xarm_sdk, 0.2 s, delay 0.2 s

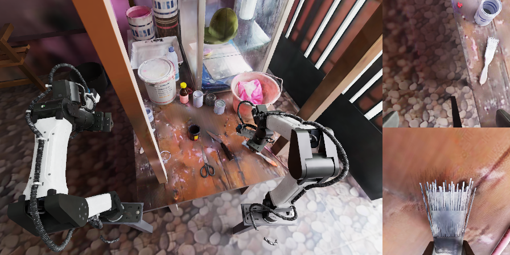R 282 -295 30, 0 -4 -100, 74 -67 2, 24. L 273 358 246, 46 3 -89, 1 -100 -2, 93. Camera -129 -5 826, 56 1 -83, 1 -100 -1
right.set_servo_cartesian([281.9, -295.0, 30.4, 178.8, 1.7, 47.8])
right.set_gripper_position(216)
left.set_servo_cartesian([273.3, 358.3, 246.0, -178.4, -27.7, -0.2])
left.set_gripper_position(837)

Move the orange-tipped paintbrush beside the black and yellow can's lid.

right.set_servo_cartesian([295.5, -224.5, 98.5, 178.4, -2.8, 31.9])
right.set_gripper_position(165)
left.set_servo_cartesian([273.2, 358.2, 245.8, -178.4, -27.7, -0.2])
left.set_gripper_position(850)
